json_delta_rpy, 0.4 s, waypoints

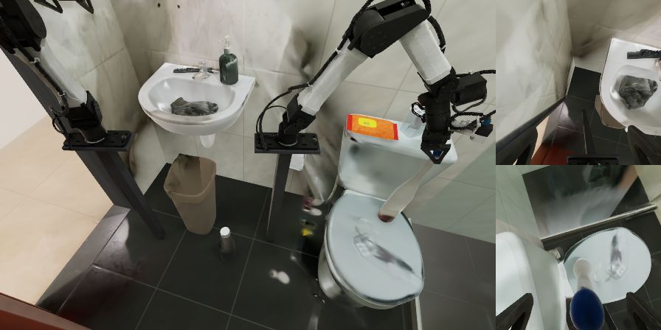R -45 -776 32, -30 -42 -86, -83 56 2, 93. L 277 358 309, 45 0 -89, 0 -100 0, 94. Camera -578 -194 600, 63 1 -77, 2 -100 0

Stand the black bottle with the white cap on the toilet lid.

{"right": {"position": {"x": 48.3, "y": 90.9, "z": 70.0}, "rotation": {"roll": 9.7, "pitch": 6.9, "yaw": 8.6}, "grip": 1.00}, "left": {"position": {"x": 0.0, "y": 0.0, "z": 0.1}}}
